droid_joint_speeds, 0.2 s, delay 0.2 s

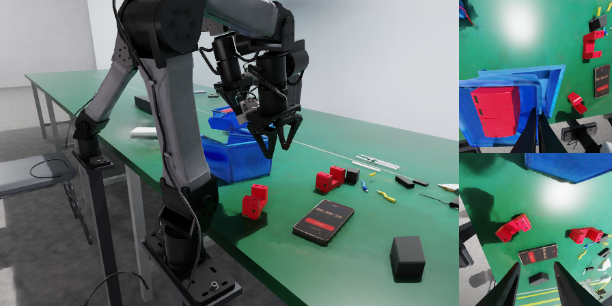R joints 12 81 69 -70 3 -82, 260 -258 139, 14 -2 -99, 99 7 14, 53. L joints -48 128 135 -82 -2 -47, 329 -45 173, 20 -15 -97, -3 -99 15, 3. Camera -200 -702 361, 56 75 -35, 80 -60 0

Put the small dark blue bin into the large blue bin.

[0.11, 0.13, -0.09, 0.09, 0.00, -0.42, 0.43, 0.00, 0.03, 0.05, -0.02, 0.01, -0.01, 1.00]
